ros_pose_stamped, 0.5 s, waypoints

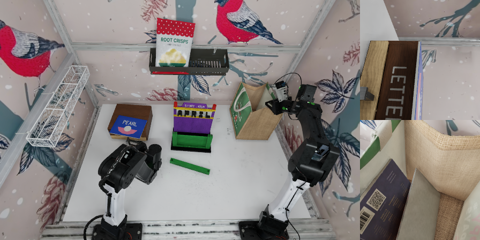R 532 -417 240, 75 32 -58, 39 -92 0, 21. L 376 288 106, 68 73 -8, 6 6 100, 37. Camera -128 72 919, 63 -3 -78, -2 -100 2
right_pose: {position: {x: 0.5322, y: -0.4166, z: 0.2402}, orientation: {x: -0.871, y: -0.176, z: -0.450, w: 0.090}}
right_gripper: {position: 0.0209}
left_pose: {position: {x: 0.3761, y: 0.2878, z: 0.1060}, orientation: {x: 0.271, y: 0.684, z: 0.631, w: 0.247}}
left_gripper: {position: 0.0367}

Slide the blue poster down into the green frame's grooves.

right_gripper: {position: 0.0218}
left_pose: {position: {x: 0.3715, y: 0.2923, z: 0.0971}, orientation: {x: 0.270, y: 0.683, z: 0.637, w: 0.234}}
left_gripper: {position: 0.0360}
